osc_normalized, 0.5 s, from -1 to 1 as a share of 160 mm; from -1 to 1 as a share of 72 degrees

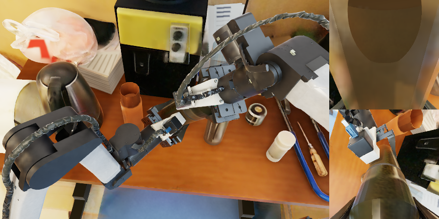R 286 -108 266, 39 33 -86, 85 23 47, 76. L 344 -52 131, 70 -71 4, -59 -61 -52, 77. Camera -84 -3 735, 59 -2 -81, -1 -100 1

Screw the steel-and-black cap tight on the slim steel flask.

[-0.006, -0.004, 0.009, 0.304, 0.264, -0.664, -0.59, -0.002, -0.001, 0.001, -0.001, 0.000, 0.004, 0.22]
